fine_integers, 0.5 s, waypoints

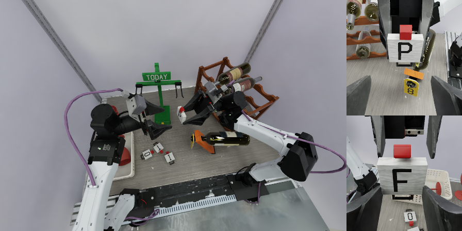R 241 23 386, -18 96 21, 98 19 1, 50. L 233 96 409, 19 -98 1, -98 -19 -1, 74. Camera -27 107 824, 53 -8 -84, -17 -99 -1
24134,2279,38581,-9235,-11289,-11569,4956,23283,9622,40948,13405,-11108,13621,7437

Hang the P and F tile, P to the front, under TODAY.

24279,2433,38289,-9357,-11237,-11470,3928,23259,9611,40685,13491,-11061,13454,7438
